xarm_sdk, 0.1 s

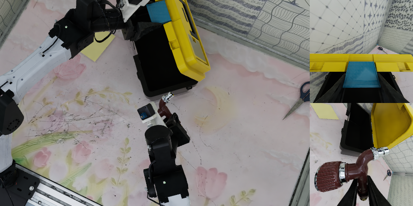R 348 -100 203, 78 19 -60, 57 -62 54, 20. L 575 63 292, 63 -72 -28, -75 -66 2, 64. Camera 132 -153 1199, 23 11 -97, 42 -91 0
right.set_servo_cartesian([347.9, -100.1, 203.1, 138.3, -36.4, 70.3])
right.set_gripper_position(193)
left.set_servo_cartesian([574.6, 62.9, 292.0, 176.5, -73.7, -45.3])
left.set_gripper_position(624)

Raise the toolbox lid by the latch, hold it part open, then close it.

right.set_servo_cartesian([375.5, -87.2, 199.0, 137.5, -36.9, 70.8])
right.set_gripper_position(0)
left.set_servo_cartesian([573.4, 62.6, 294.0, 177.0, -74.2, -45.9])
left.set_gripper_position(231)
